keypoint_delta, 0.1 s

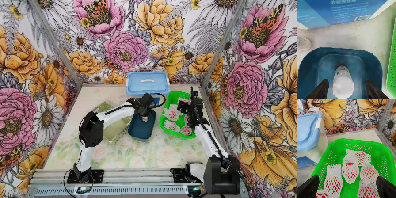R 256 674 528, 4 45 89, 99 13 -11, 92. L -16 776 522, 17 88 45, 98 -9 -18, 59. Camera 879, 0 77 64, 100 -1 0

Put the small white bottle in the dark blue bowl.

R500500500 L483464504500485530491503495
